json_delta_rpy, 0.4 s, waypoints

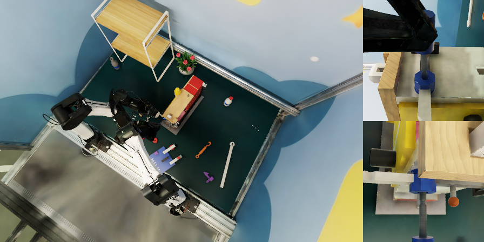R 247 1 167, 59 -24 -77, -5 -96 26, 13. L 307 51 157, 20 -98 0, -1 0 -100, 10. Camera 183 -180 1007, 18 11 -98, 53 -84 1

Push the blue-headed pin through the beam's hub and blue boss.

{"right": {"position": {"x": 5.5, "y": 0.1, "z": -1.3}, "rotation": {"roll": 0.3, "pitch": -0.4, "yaw": -0.4}, "grip": 0.00}, "left": {"position": {"x": 0.0, "y": 0.1, "z": 2.7}, "rotation": {"roll": -0.5, "pitch": -1.2, "yaw": -0.2}, "grip": 0.00}}
